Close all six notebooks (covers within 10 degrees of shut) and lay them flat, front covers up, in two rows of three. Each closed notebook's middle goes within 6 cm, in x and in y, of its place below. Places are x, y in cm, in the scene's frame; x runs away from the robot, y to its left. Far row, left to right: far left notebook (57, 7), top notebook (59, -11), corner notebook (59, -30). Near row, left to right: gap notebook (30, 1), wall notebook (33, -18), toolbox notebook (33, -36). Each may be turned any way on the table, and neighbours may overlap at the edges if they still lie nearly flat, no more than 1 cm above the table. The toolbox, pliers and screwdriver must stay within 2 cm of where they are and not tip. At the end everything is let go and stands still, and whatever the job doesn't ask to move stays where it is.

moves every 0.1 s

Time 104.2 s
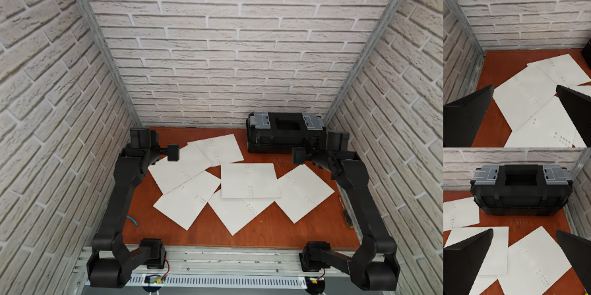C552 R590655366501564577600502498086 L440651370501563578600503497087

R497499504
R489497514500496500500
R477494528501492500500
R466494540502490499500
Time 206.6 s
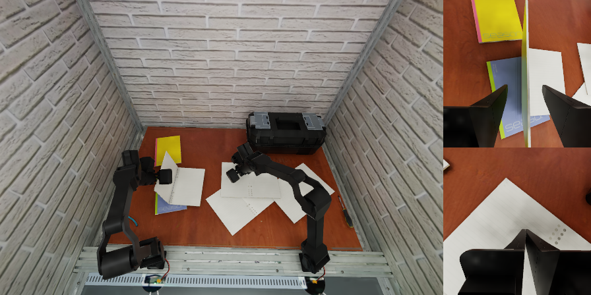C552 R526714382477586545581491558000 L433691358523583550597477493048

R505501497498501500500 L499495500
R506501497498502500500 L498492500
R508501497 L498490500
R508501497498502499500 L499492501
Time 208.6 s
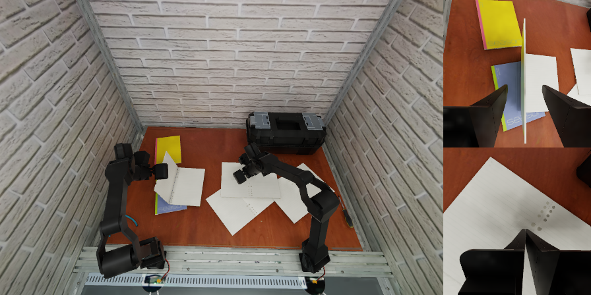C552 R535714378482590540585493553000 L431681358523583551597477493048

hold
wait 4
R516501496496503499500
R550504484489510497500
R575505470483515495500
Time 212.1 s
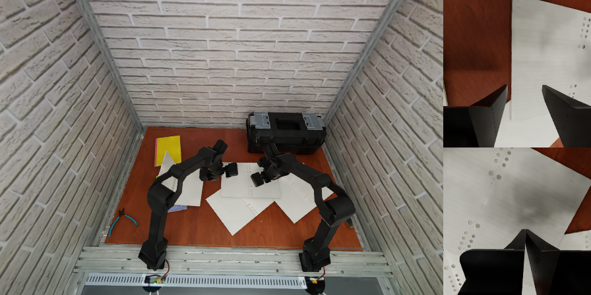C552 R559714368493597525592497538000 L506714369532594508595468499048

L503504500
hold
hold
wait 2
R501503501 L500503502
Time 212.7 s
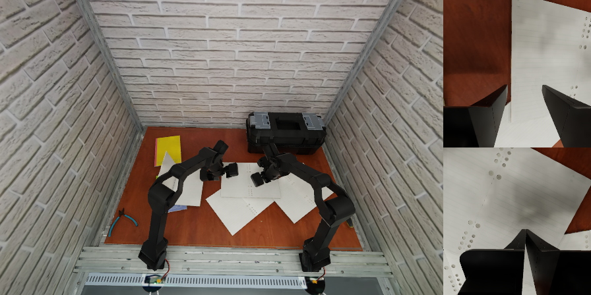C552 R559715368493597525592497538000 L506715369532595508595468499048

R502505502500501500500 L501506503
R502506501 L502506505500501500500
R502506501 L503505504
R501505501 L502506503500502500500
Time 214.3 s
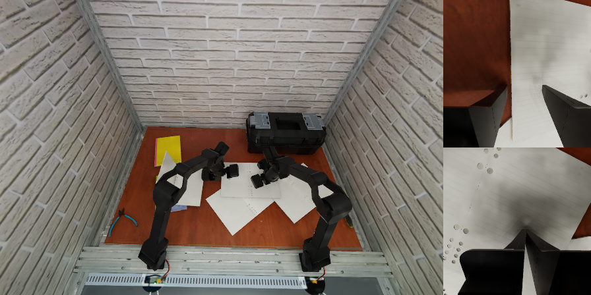C552 R560721369493597525593497537000 L507721372532595507595468497048

R500504500 L501503499
R500504500 L500503499
R500505499 L500504499
R501504498 L500503499
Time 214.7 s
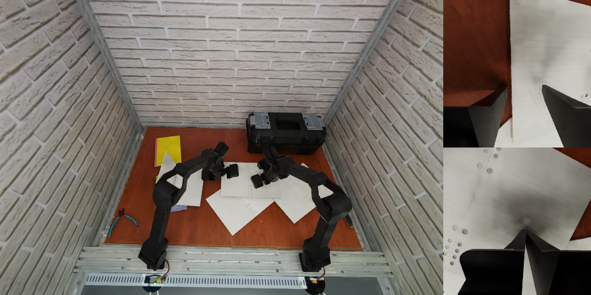C552 R560721369493596526593497537000 L507721372532594508595468497048

R501504498 L500503499
R501503499 L500503499
R501503499 L500503499
R500503499 L500503499
R500503498 L500503499
R500504498 L500503499
R501504498 L499503499
R501504498 L500503499
R501504498 L500503499
R500503498 L500502500
R500503498 L500503499
R501504499 L500503499
R501503499 L500500500
R501503499 L500499501
R500504498 L501500501
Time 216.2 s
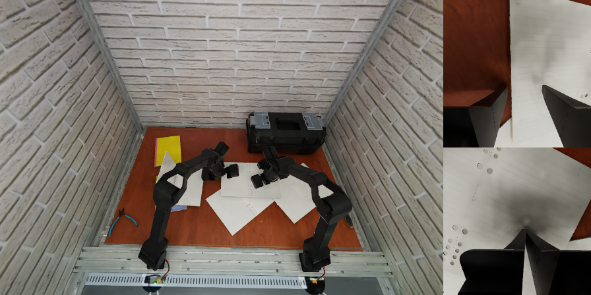C552 R560721369493596526593497537000 L507721372532595507595468497048

R500503499 L503499500
R500503498 L503500500
R500503498 L503500500
R500503498 L503500500
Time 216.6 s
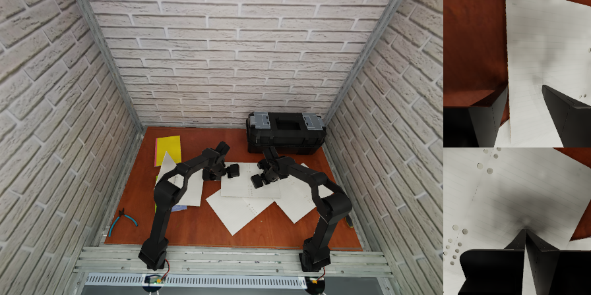C552 R560721369493596526593497537000 L508721372532594507595468496048

R501503499 L504499500
R501503499 L505499500
R500503498 L506498500
R500503499 L505496499
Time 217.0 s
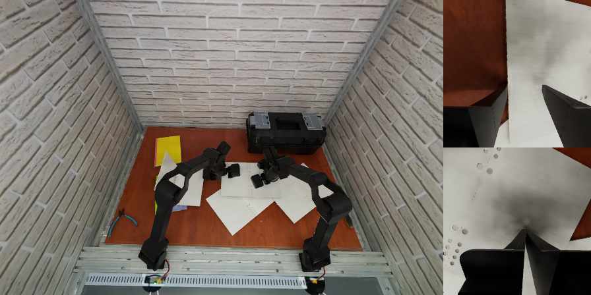C552 R560721369493596526593497537000 L509721372530595507595470497048

R501503499 L505493500
R500503499 L504491499
R500504498 L504488500
R500504497 L505488499
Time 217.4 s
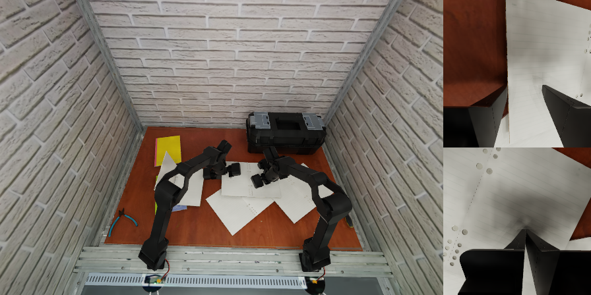C552 R560721369494596526593496537000 L509718372530595507595470497048

R500503498 L506488499
R500503498 L500492499
R500503498 L493495499
R500503499 L493499499
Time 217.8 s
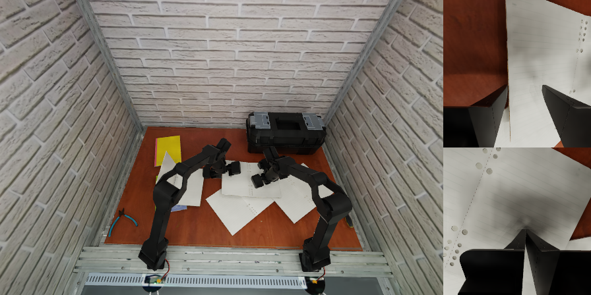C552 R560721369494596527593496537000 L508715372532595507595468497048

R500504498 L494503499
R499504498 L495506500
R499504498 L498511499
R500504498 L500512500
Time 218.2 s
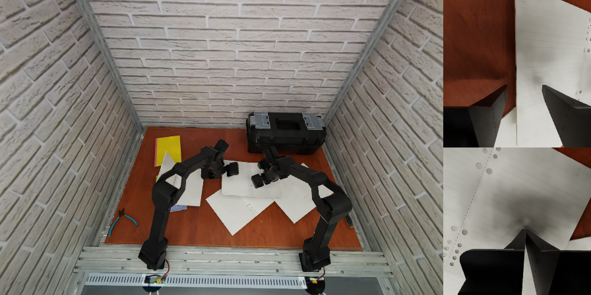C552 R560721369494596526593496537000 L507718372532594507595468497048

R500503497 L504510499
R500503498 L506505499
R499504498 L507500499
R500503498 L506499500
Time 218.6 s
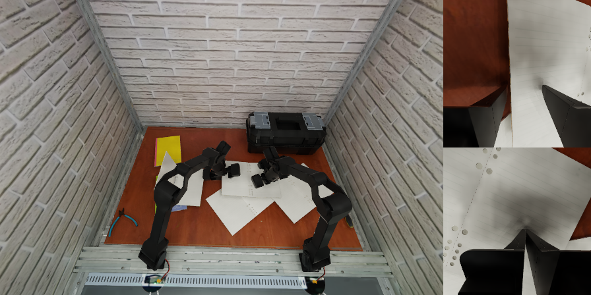C552 R560721369494596526593496537000 L509719372532594507595468496048

R500503498 L504497500
R500503498 L503494500
R499504497 L502492499
R499503498 L503490500
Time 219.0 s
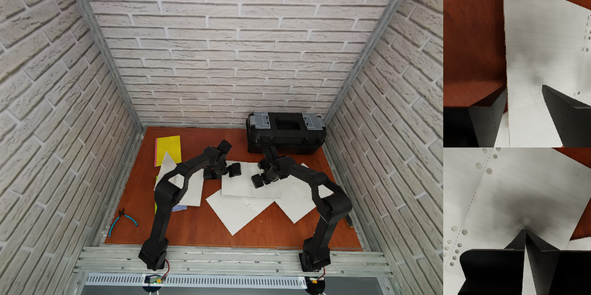C552 R560721369494596527593496537000 L510718372532595507595469496048

R500503498 L504487500502500499500
R499503498 L505484501505499497500
R499503498 L505484500506498497500
R499503498 L506485500506498497500
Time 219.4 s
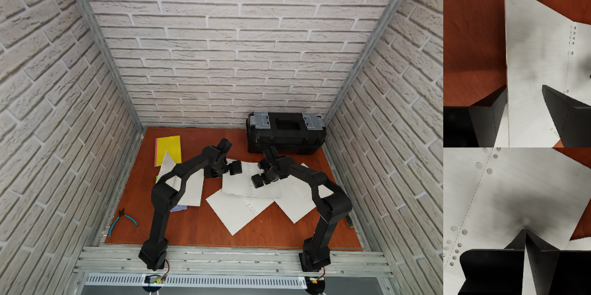C552 R560721369494596527593496537000 L511712372533593513594467497048

R499504498 L506486500505498497500
R500503498 L507486499506498497500
R500504498 L507485499506498497500
R500504498 L507486499506498497500
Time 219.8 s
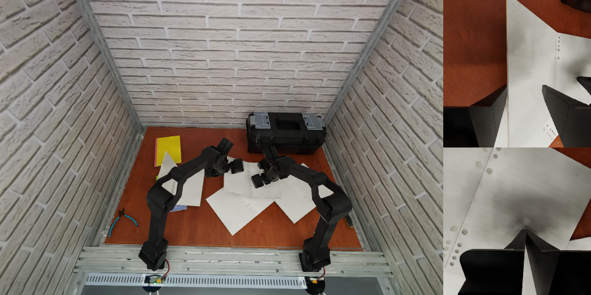C552 R560721369494596527593496537000 L512707373535591521593464497048

R499503498 L509486498506498497500
R499503498 L509487498506498497500
R499503498 L510487497506498496500
R499503497 L509489498505498496500
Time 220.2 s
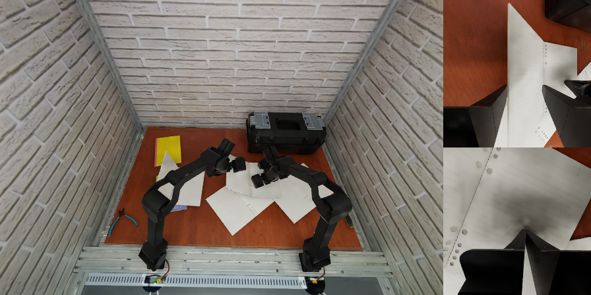C552 R560721369494596527593496536000 L515701373538587532592460497048

R500503498 L510489498505498497500
R499504498 L511489498506498497500
R499504497 L512490497506498497500
R499503498 L510492497505498497500
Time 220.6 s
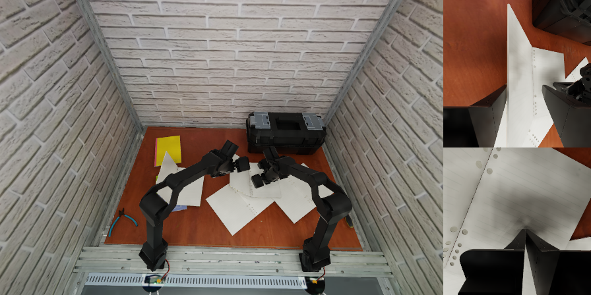C552 R560721369494596527593496536000 L520697372541582539590456496048

R500504498 L507494498503499498500
R500503498 L505496499502499499500
R499504498 L505497499502499499500
R500504498 L505496499
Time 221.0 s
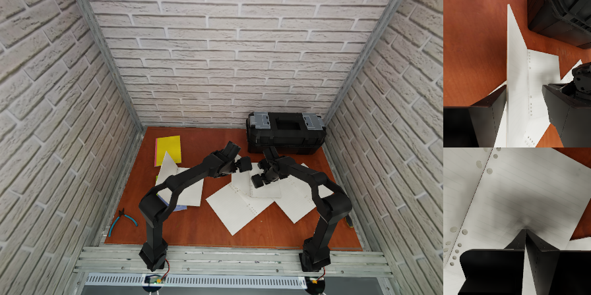C552 R560721369494596527593496536000 L522695372542580543589455496048

R500503497 L504497500502499499500
R499504498 L504497500
R500503498 L504497499502499499500
R499503498 L504497499
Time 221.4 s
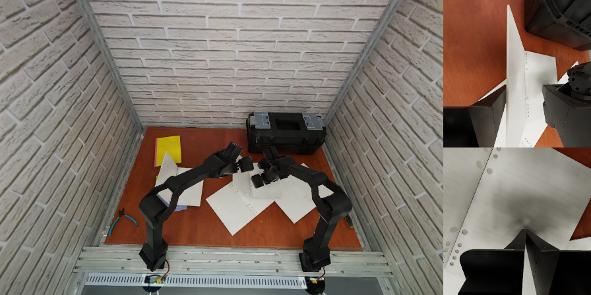C552 R560721369494596527593496536000 L523694372543579545589454496048

R499504497 L504498500502499499500
R500503498 L505497500
R500503498 L505498500502499499500
R499504497 L504497499
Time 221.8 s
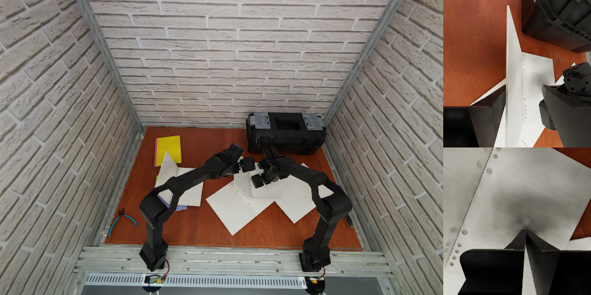C552 R560721369494596527593496536000 L525693372543577547588453496048

R499503498 L502499499
R500504498
R500504498
R499503498
R500503497
R500504497
R499503498
R499503498
R500503498
R500504498
R500503498
R499504498
R500503498
R500503498 L500500500500499500460
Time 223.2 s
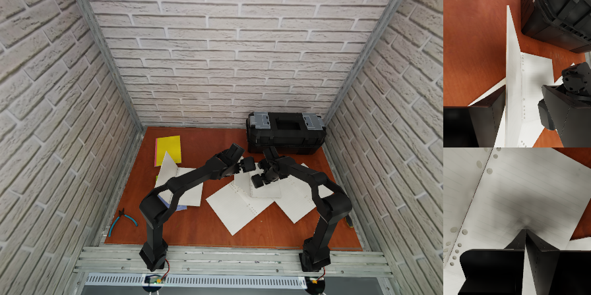C552 R560721370494596527593496536000 L525693372543577548588453496040

R499503498 L501499500500500500460
R499504498 L500500500500500500468
R500503498 L500500500500500500490
R499503497
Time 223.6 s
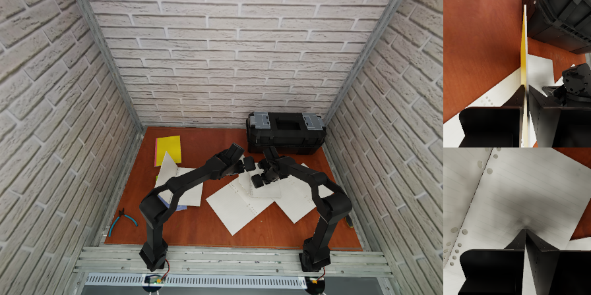C552 R560721370494596527593496536000 L525693372542577548588453497002

R499504497
R500503498
R500498498
R499491498
R499491498
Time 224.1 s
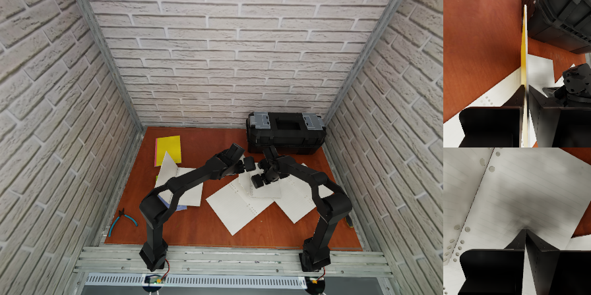C552 R560720369494597525593497537000 L525693372542577548588453497002

R505493498 L505498500500500504499
R511496497 L509496500500500507499
R514496496 L510494500501499509499
R511497497 L506496501501499507499
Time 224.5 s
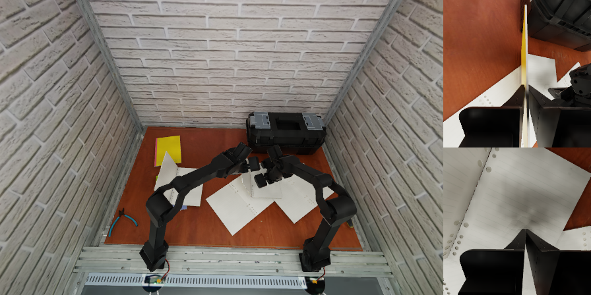C552 R564718368494597525593497536000 L528692371536580548592461496002

R510497497 L507496500500500508499
R512497496 L509497501500500509499
R513496496 L510497500500500510499
R511497497 L508498500500499508499
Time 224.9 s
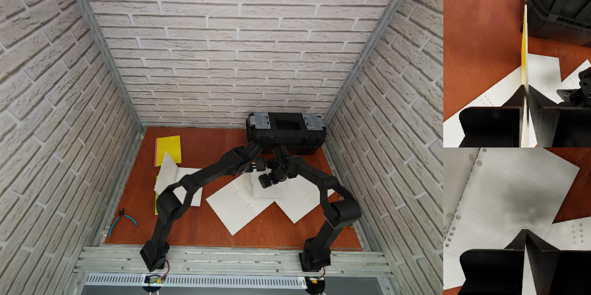C552 R568716367493597525593497536000 L532691371527583549596471496002

R509497497 L506497501500499507499
R509497497 L506497501500499506499
R509497497 L507497500501500506499
R508498497 L506498500501500506499
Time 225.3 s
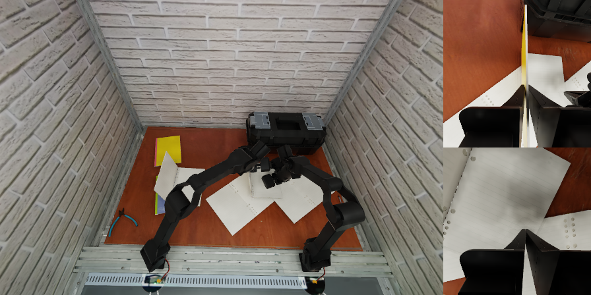C552 R572715366493597525593497536000 L535690371518585549598481496002

R507498498 L505498501500500505499
R506498499 L504498500500500504499
R506498498 L502497500
R505498498 L500496500
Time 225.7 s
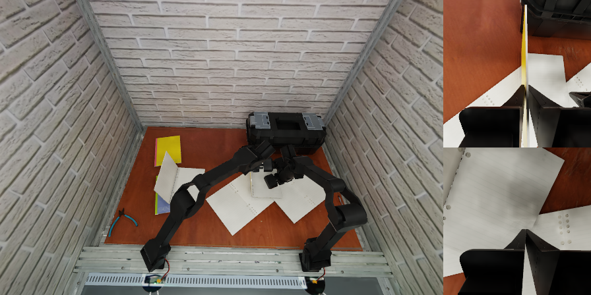C552 R575714365493597525593497537000 L536689371514586549599486495002

R504498498499500499500 L500495501
R505499498 L499495501
R505499499 L500495501
R504499499 L499495501
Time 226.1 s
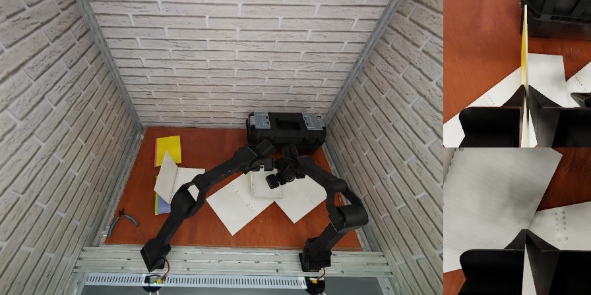C552 R576713364494597524593497536000 L536687371514586549599486495002

R504499499 L500496501
R504499499 L500495501
R504499498 L500496500
R504499498 L500496500
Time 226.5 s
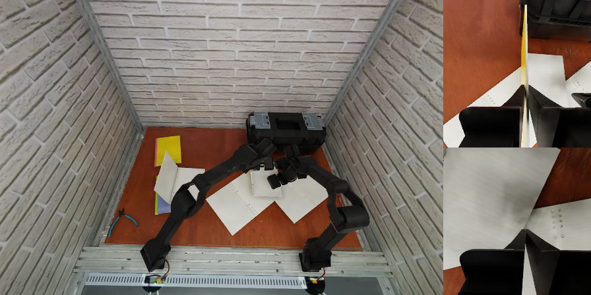C552 R578713364494597524593497536000 L536686371514586549599486495002

R504499498 L500496501
R504499498 L499495501
R504499498 L500496500
R502500499 L500498500
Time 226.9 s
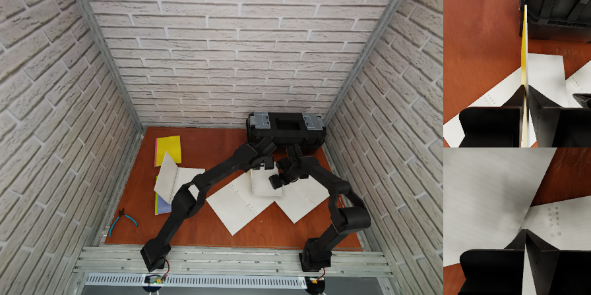C552 R580712364494597524593497536000 L536684371514586549599486495002

hold
hold
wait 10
L497499500
L489497502
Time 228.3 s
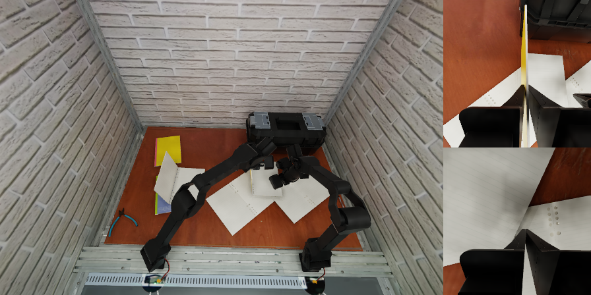C552 R580712364494597524593497536000 L536684371514586549599486495002

L478496503500499501499
L468494503499498501499
L461494500
L455496497500498500499
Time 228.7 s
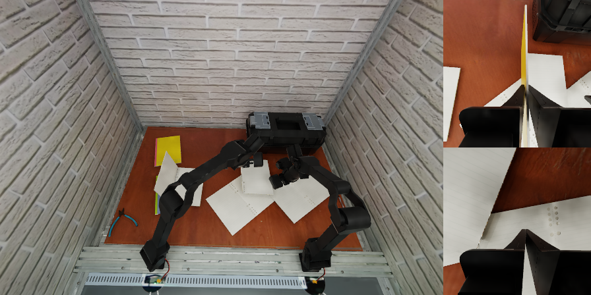C552 R580712364494597524593497536000 L522682372513586549599487498002

L451498494
L450500492500498500499
L452502490500498501499
L457505488500498501499
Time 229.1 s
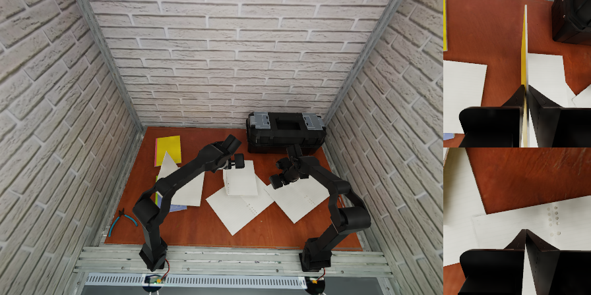C552 R580712364494597524593497536000 L503681369511586550599487501002

L464506488
L472506490500499500499
L484504493
L494502497
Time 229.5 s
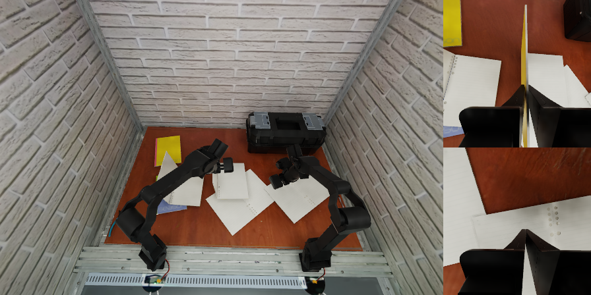C552 R580712364494597524593497536000 L493683366510586550599487502002

hold
hold
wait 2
L499499504
L495498516
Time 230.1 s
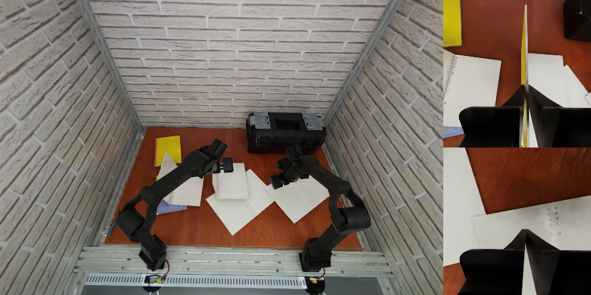C552 R580712364494597524593497536000 L493683367510586550599487502002

L490496533499499500499
L482496548
L473496558
L463498565
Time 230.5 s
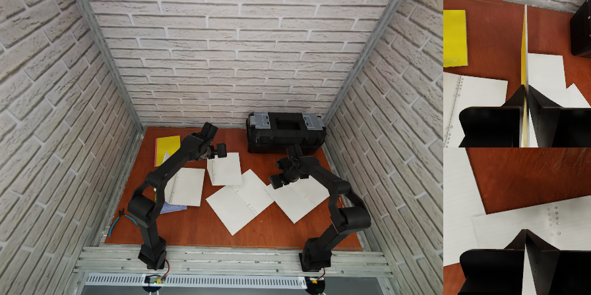C552 R580712364494597524593497536000 L484682387510587549599487503002

L453501568
L443503566501500501499
L438506559502501501499
L437506550
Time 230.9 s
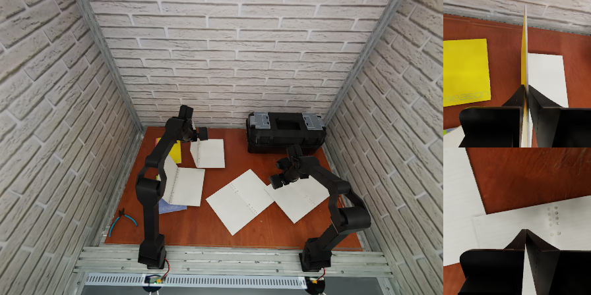C552 R580712364494597524593497536000 L465684410509586550599488503002

L442507540502500500499
L454505528502500500499
L472504516
L490501506
